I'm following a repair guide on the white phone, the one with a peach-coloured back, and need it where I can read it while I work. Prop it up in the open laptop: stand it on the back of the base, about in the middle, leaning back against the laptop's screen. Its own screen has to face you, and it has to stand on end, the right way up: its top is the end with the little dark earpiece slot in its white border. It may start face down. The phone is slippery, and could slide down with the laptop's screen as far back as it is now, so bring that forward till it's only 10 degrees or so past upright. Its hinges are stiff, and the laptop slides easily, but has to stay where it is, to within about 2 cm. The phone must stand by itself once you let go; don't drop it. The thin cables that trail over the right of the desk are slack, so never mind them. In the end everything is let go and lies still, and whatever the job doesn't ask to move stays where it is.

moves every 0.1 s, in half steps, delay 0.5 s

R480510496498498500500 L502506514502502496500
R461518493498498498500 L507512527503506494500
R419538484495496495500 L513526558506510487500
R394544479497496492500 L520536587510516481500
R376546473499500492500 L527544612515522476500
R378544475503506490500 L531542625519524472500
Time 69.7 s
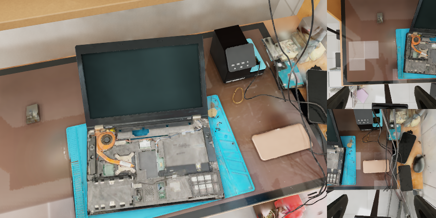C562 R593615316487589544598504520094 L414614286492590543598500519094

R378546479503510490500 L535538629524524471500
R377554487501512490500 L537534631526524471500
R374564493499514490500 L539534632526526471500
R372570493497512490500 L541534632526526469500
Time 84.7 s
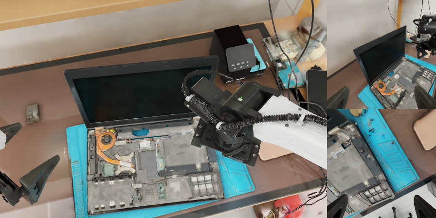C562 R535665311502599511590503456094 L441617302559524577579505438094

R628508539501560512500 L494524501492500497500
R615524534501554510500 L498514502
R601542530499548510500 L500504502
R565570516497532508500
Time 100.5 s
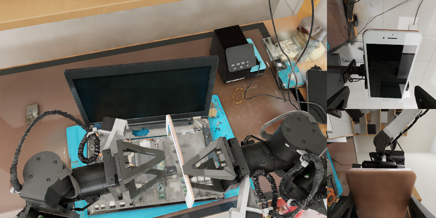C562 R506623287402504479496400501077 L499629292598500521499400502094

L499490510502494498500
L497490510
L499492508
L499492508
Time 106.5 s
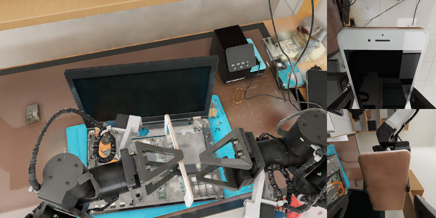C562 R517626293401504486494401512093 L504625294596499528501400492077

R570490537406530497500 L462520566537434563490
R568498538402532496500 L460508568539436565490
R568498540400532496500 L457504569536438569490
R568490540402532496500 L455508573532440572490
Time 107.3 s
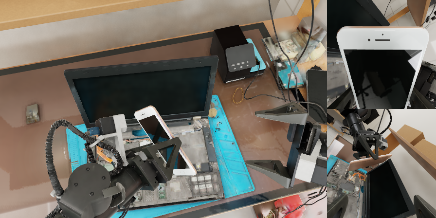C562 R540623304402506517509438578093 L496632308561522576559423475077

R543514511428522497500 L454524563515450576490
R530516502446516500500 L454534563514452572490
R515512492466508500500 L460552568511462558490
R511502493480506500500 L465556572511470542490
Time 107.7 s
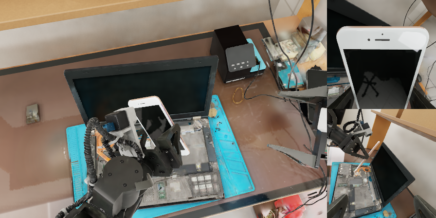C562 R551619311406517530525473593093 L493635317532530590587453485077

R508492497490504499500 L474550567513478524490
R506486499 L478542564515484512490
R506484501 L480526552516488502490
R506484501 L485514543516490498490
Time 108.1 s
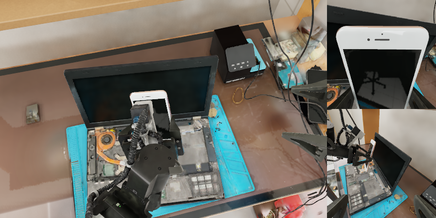C562 R556621313409526532532498595093 L489642324505534594599486499077

R506486501 L490492529515492494490
R504492500 L491480521513494493490
L490474517511494493490
L490478517509492495490
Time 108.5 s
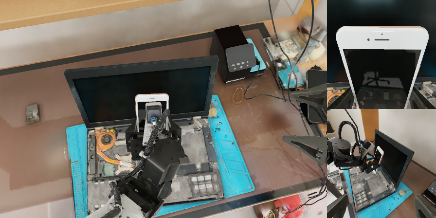C562 R557622312409528531534504594093 L487658332492534594600505506077

L490482515507492495490
L490484515506494497490
L489490511504494497490
L491498505
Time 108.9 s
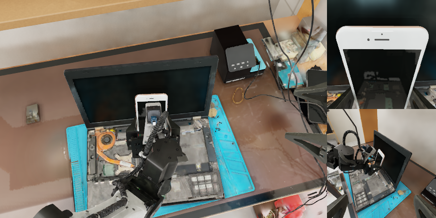C562 R557621312410529532535504594093 L487660334492532595600504507077

L496502502
hold
hold
hold
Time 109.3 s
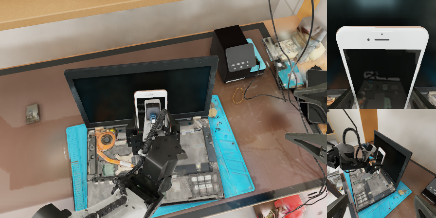C562 R557621312410529532535505594093 L486657336491529595600502509077

hold
L501508508502500498490
L500518514
L500524518504498498490
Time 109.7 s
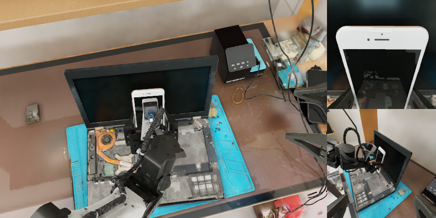C562 R557620312410529532535505594093 L486657336490528595599503510077

L498524518
L499516512
L499510508502500496490
L499506508498500496490
L499508508
L499508506
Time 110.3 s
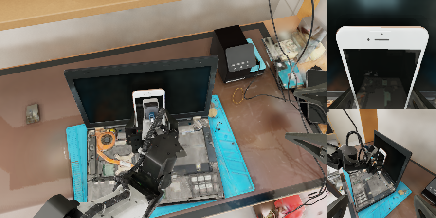C562 R557620312410529532535505594093 L486662338489528595599502511077

L498514500494502499490
L500514498494502499490
L500512498494502499490
L500512498494502499490
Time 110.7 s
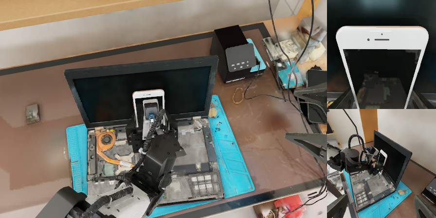C562 R557620312410529532535505594093 L486663339489527596599501512077

L500512498494502499490
L500512498494502501490
L500512498494502501490
L498512498494502503490
L498510498494502503490
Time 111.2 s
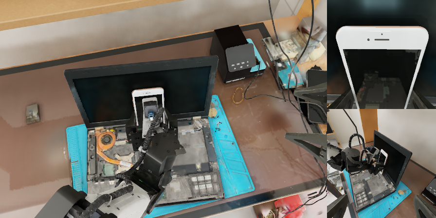C562 R557620312410529532535505594093 L485663340488527596599500512077

L498510498496502503490
L498506498
hold
hold
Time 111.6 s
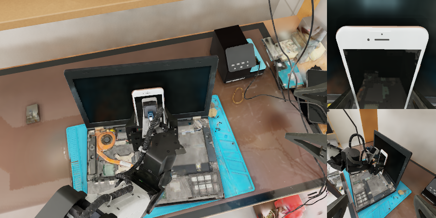C562 R557620312410529532535505594093 L486663340489527596599499512077

L498500500500500502518
L498500500500500502518
L498500500500500500516
L502500496
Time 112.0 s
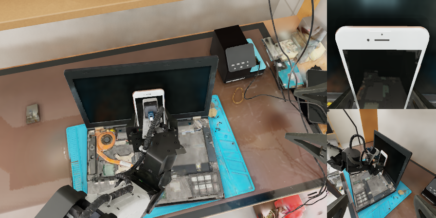C562 R557620312410529532535505594093 L486664339489529595599500511077

L507500495
L507500495
L506500497
L504500497
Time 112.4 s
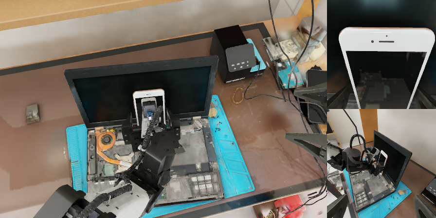C562 R557620312410529532535504594093 L484664340488529595599500512093

L504496480
L506492464
L505482440
L503468424
L493448407
L482438397502492500500
L473436390500490500500
L469440390498490502500
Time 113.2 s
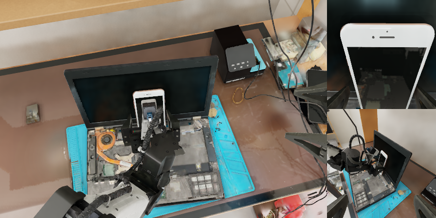C562 R557620312410529532535504594093 L486664337490530595600501510093

L466464409496488503500
L468486432493488505500
L469514460491488507500
L471526474491488509500
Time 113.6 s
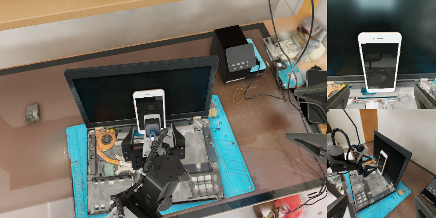C562 R557620312410529532535504594093 L488653322494527596600499507093

L476524483493490507500
L479518487495492505500
L481514488498492504500
L483512490498494502500
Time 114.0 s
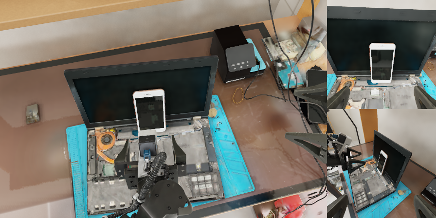C562 R557620312410529532535504594093 L487644311494526596600497507093

L487510490498494502500
L491502495
L496498498
hold
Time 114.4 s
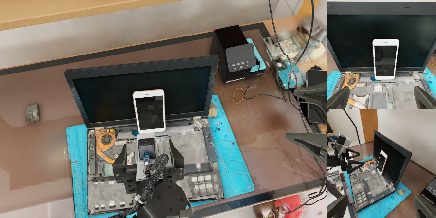C562 R557620312410529532535504594093 L485646310491528596600500509093

hold
hold
hold
hold
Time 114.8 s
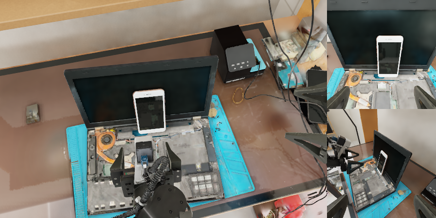C562 R557620312410529532535504594093 L484647309489529595599501512093

hold
hold
hold
hold
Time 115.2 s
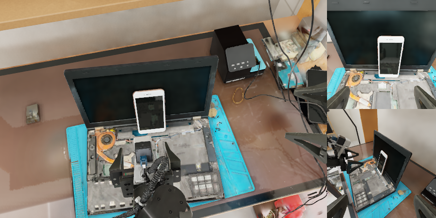C562 R557620312410529532535504594093 L483647309488529595599501512093

hold
hold
hold
hold
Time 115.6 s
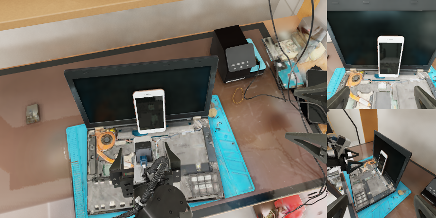C562 R557620312410529532535504594093 L484647309488529595599501512093

hold
hold
hold
hold
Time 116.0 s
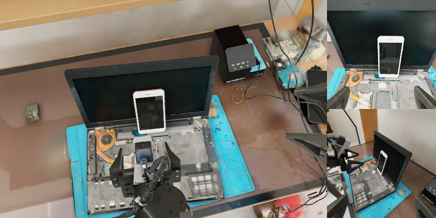C562 R557620312410529532535504594093 L484647309488529595599501512093

done
